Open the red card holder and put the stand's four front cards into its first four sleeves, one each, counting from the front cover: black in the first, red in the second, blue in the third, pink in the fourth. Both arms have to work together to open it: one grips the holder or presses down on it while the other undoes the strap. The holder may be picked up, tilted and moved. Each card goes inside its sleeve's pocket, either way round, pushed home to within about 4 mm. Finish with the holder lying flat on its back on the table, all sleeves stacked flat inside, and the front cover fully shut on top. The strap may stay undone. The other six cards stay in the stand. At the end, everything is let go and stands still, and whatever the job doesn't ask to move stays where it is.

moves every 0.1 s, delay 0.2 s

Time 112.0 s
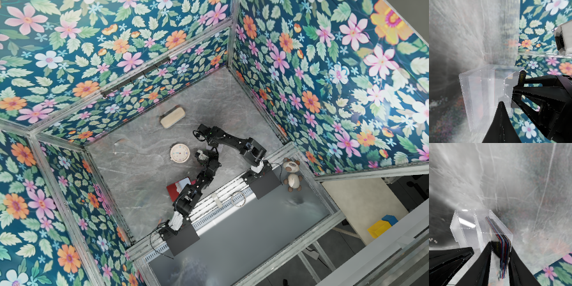C578 R504835325508598516523483596026 L501837318513537592505407537000

R503486510511502498506 L500509499
R503488509509502499500 L500509499
R503488509508502499500 L500509499
R503488509508502499500 L500510499
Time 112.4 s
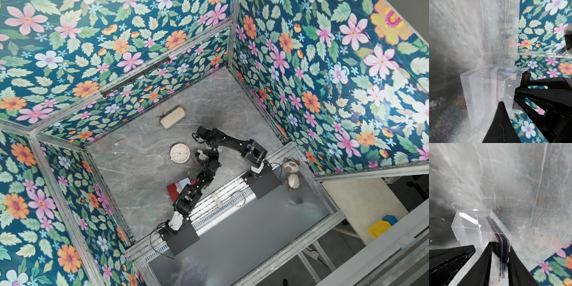C578 R504833324508597521522477595024 L501837318513537592505407536000

R503488509508502499500 L500509499
R502489509508502499500 L500509499
R502490509507501500500 L500510499
R502492509506501500500 L499510499
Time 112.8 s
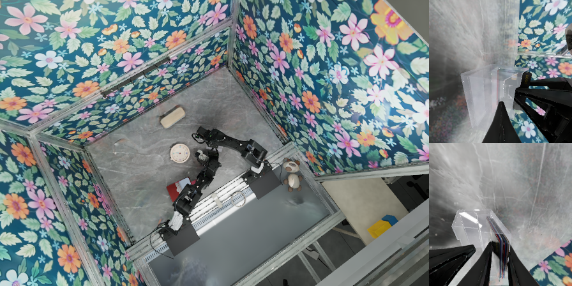C578 R504833324509597523522476594024 L501837318513537592505407536000

R502493509505501500500 L499510499
R501495508504501500500 L499510498
R500497506 L499511498497500501500
R499498504 L499511498497500501500
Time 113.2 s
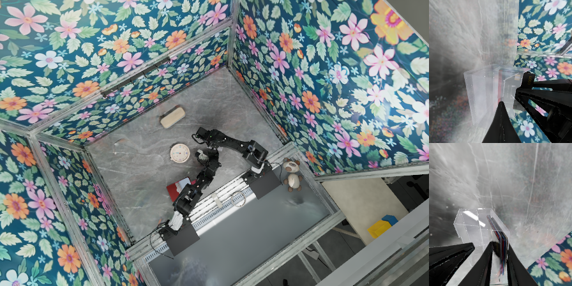C578 R504831325510596526522472593023 L501837318514536592504407535000

R499498504 L499511498497500502500
R499498504 L499511498497500502500
R499498503 L498511498497500502500
R496501496497499502500 L499509498
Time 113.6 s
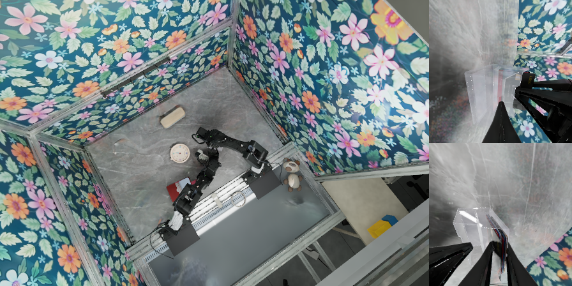C578 R505831326511595529523469592022 L501837318514536592505407536000

R494505492495498502500 L499509498
R494507492495498501500 L499509498
R494507493495499501500 L499509498
R495506493495499501500 L499509498
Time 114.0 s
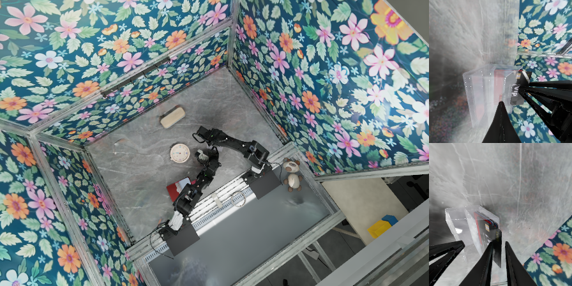C578 R506829328511594532524466591021 L501837319514536592505407536000

R495506494495499501500 L499509498
R496506494496499501500 L499509498
R497506494496499501500 L499509497
R498504495497499501500 L499509498
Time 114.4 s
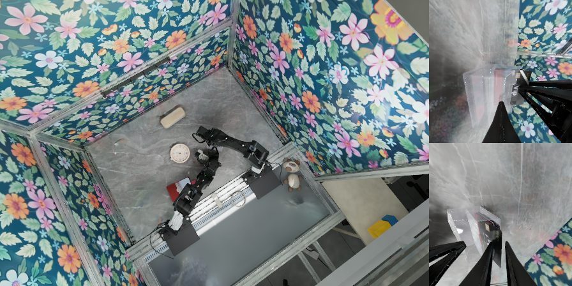C578 R505830328510594531524467591021 L501837319514536592505407536000

R499503496 L499509498
R501502496 L499509497
R502501496 L499509497
R502501497 L499509498
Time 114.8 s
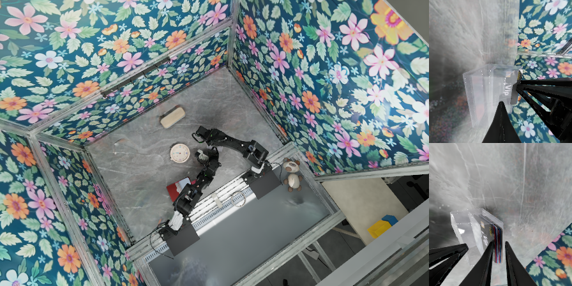C578 R504830327509595530524469592021 L501837319514536592505407536000

R502501497 L499509498
R503501498 L499509498
R503501498 L499509498
R503497498499500499514 L499509498
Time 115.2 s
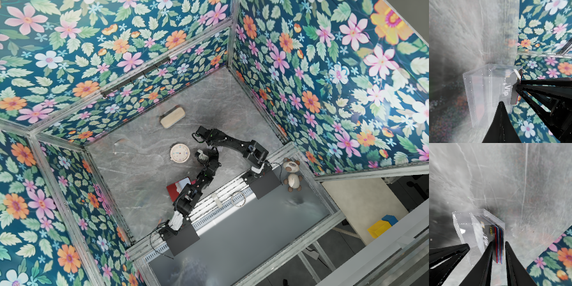C578 R504830327508595529524470592021 L501837319514536592505407536000

R503493497498500499500 L499509498
R501489498497500500500 L499509498
R500485498497500501494 L499509498
R498481500495500502500 L499509498
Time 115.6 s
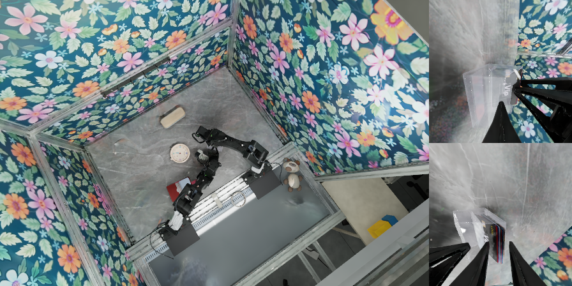C578 R504830326509596528523471593034 L501837319514536592505407536000

R498480499493500503500 L499509497
R498480497491500504500 L499509496
R499482495490500503500 L498508495
R499483494489499503506 L498508494
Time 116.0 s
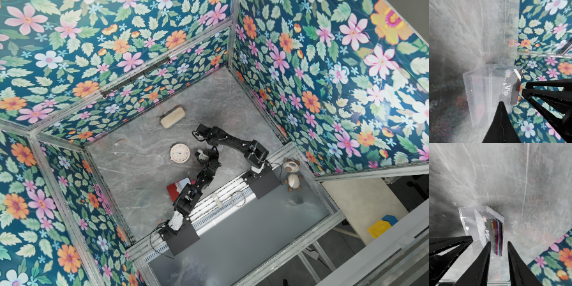C578 R504826326508597523524476594029 L501837319514536592505407536000

R499483494488499503506 L498508492
R499488495491499502500 L497508491
R500494495494499501500 L497508491497500501500
R500498495496499500500 L496505492497500502500
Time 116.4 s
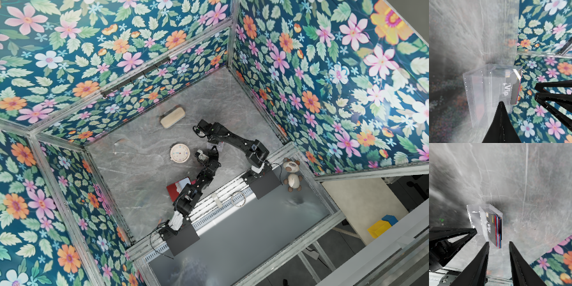C578 R504821326504599514525485596034 L501837318514536592504407535000

R500499496 L497502493497500502500
R499498498 L497500494497500502500
R499498499 L498498495497500502500
R499498500 L498494496497500501500
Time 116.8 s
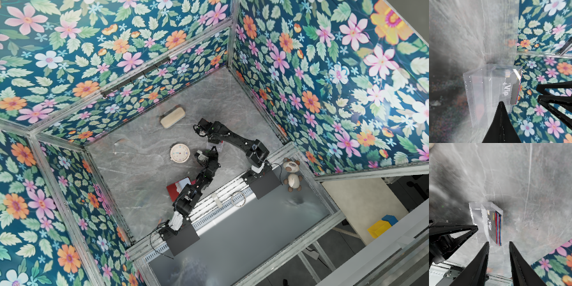C578 R504820325504599511524489596034 L500837317514536592504407535000

R499498500 L499491496
R499499501 L499487497
L500483497
L501480499
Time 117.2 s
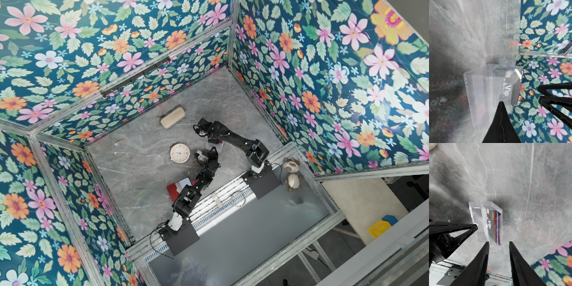C578 R504820325504599510524490596034 L500837316513539591506408538000

L502477500
L503476501503500498500
L503473502504500497500
L504470503505500496500
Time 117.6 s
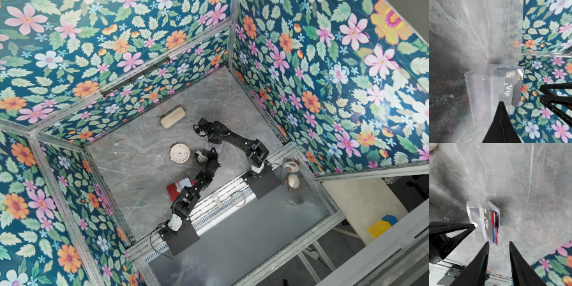C578 R504820325504599510524490596034 L499837315512543590509410542000

L504468504506500496500
L505469505507500496500
L505469506508500495500
L505468507508500495500
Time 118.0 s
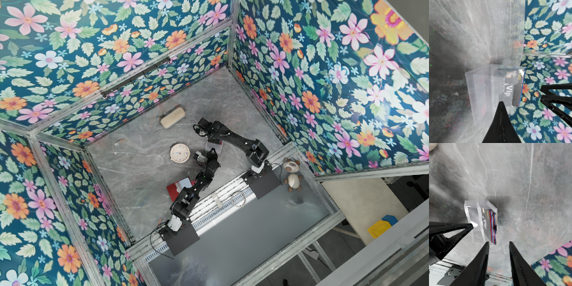C578 R504820325504599510524490596034 L498837314511545588510411544000

L505468507508500495500
L506468507508500495500
L506470507508500495500
L505470508509500495500
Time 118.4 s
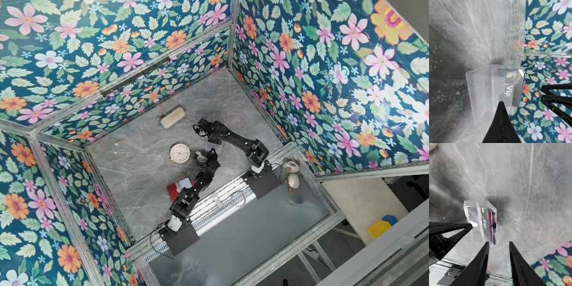C578 R504820325504599510524490596034 L498837314511546588510411545000

L505471508509500494500
L505471508509500494500
L505474508508500495500
L505479507507500495500
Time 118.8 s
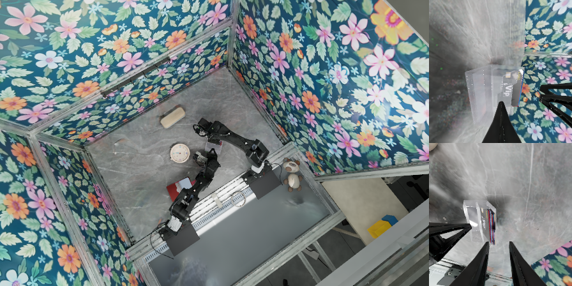C578 R504820325504599510524490596034 L498836314511546588510411545000

L504486506506500497500
L503490505504500498500
L502494504
L501497503
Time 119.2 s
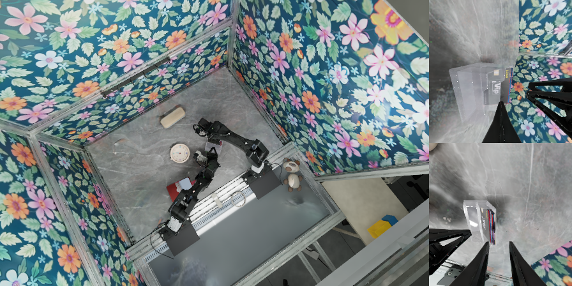C578 R504820325504599510524490596034 L499831315513541590507409540000

L501498502
L501499502
hold
hold
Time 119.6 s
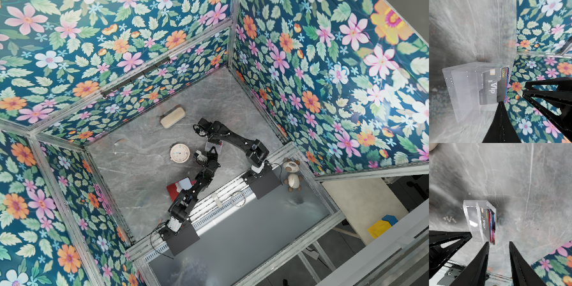C578 R504820325504599510524490596034 L499830316513539591506408539000

L499502500
L499503499
L499503499
L499503499
L499503499
L499503499
R499507497495501501500 L499503499
R497515495490501502500 L499503499
R496521493486501503495 L499503499
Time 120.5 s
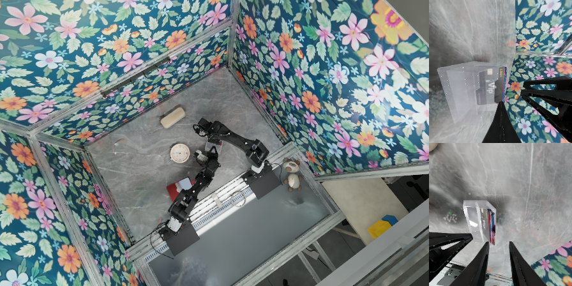C578 R504820325504599509524490596034 L499829316513539591506408538000

R494524490484500504495 L499503499
R495521489488500504500 L499503499
R496518489492499504500 L499503499
R498517488495499502500 L499503499
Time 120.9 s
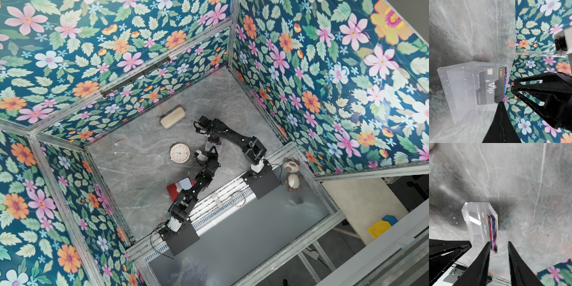C578 R503825325502600498526501596030 L499829316513539591506408538000

R500518489496499501500 L499503499
R500517491 L499503499
R501516492 L499502500
R501515492 L499503499
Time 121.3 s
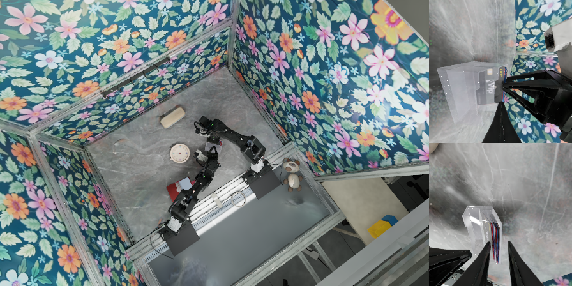C578 R502829324499600495526505596030 L499829316513539591506408538000

R502514492 L499503499
R503512494 L500502499
R504510496 L499502500
R505508498 L499502500
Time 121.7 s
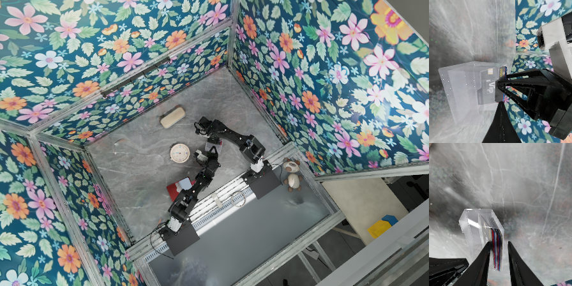C578 R502832324499600495526505596030 L499829316513539591506408538000

R505506499
R505505498
R505505497
R503504495
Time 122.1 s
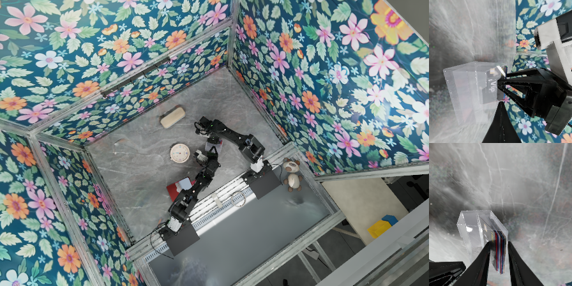C578 R502833325499600495526505596030 L499829316513539591506408539000

R503503495
R503503495
R503503495
R503503495
R503503496
R503503496
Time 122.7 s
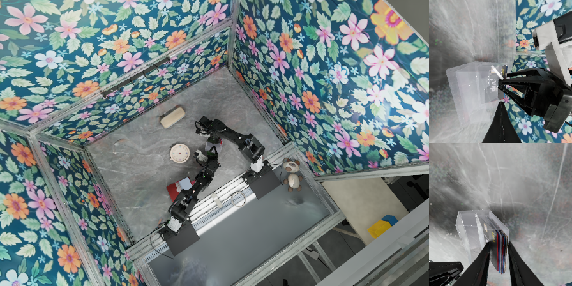C578 R502833325499600494526506596030 L499830316513539591506408539000

R503502497
R502502498
hold
hold
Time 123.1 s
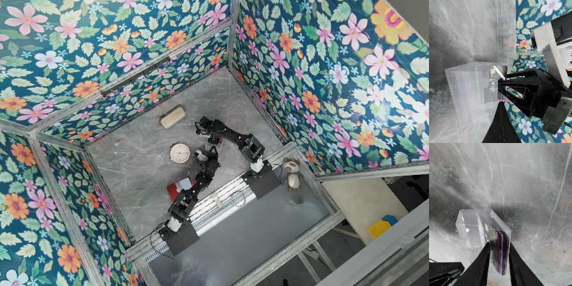C578 R503834324499600493525507596030 L499830316513539591506408539000

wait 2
R502498501
R502495502501500499500
R502493502
R502490503502500499500
R501489504503500499500
R499487506504500500500
R498486507505500500494
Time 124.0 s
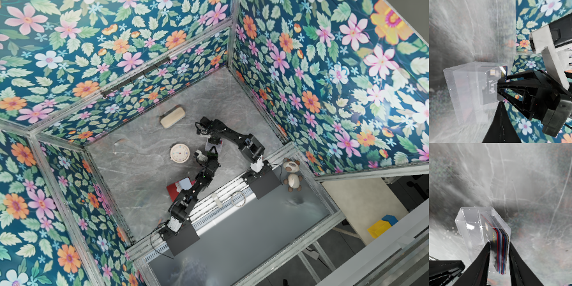C578 R504834324501600491526508596030 L499830316513539591506408539000

R497484508505500501494
R496482508506500501494
R496482508506500502500
R495483508506500502500
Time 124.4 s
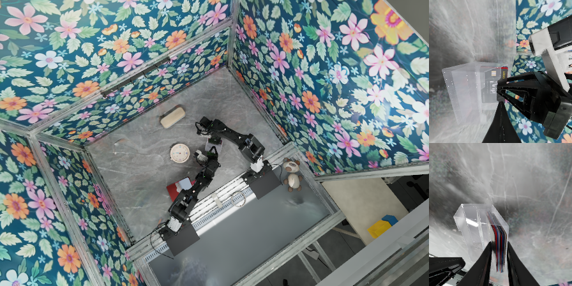C578 R504833323502600491526508596024 L499830316513539591507408539000

R495483508505500502500
R495483508505500502500
R495484508505501503500
R495486507505500503500
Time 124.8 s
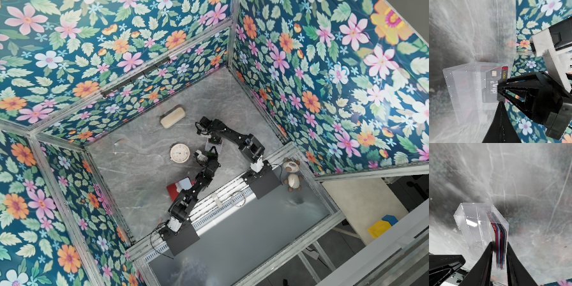C578 R505833324503600492526507596022 L499830316513539591507408539000

R495486507505500502500
R495486506505500502500
R496488506504501502500
R499493502503501502500
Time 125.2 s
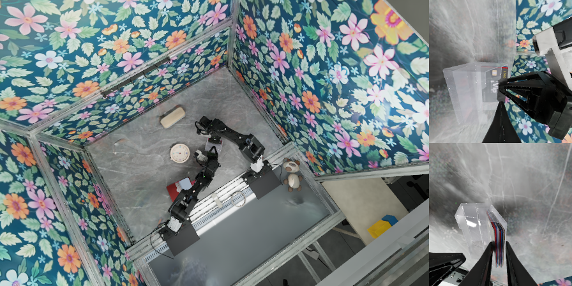C578 R504832325503600493526506596022 L499830316513539591507408539000

R500498500
hold
R500503499
R500504499
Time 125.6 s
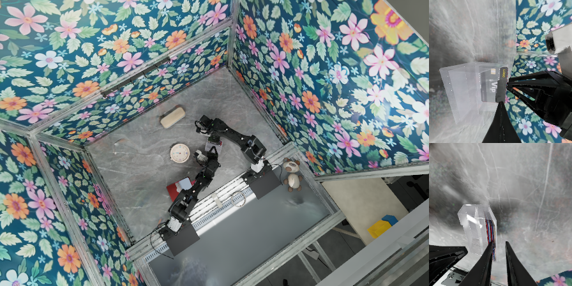C578 R503828326500600497526503597022 L499830316513539591507408539000

R500504499
R500504499
R500504498
R500503498
R500502499
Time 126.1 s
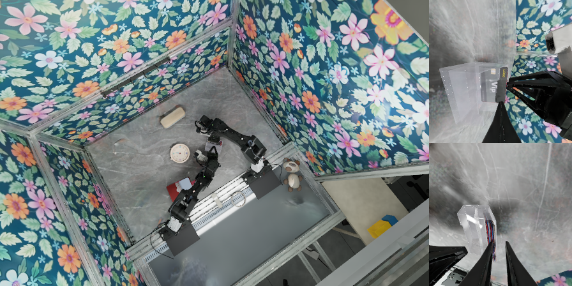C578 R503828326500600497526503596022 L499830316513539591507408539000

R500502499
R500502499
R500500499
R500497499
R500495499
R500493499
R501492498492499501500 L500501502497502500500
R501491497486499503500 L499502505494505501500
R500490497480499505500 L500502506491508501500
R500493497476499506500 L500499509490510501500
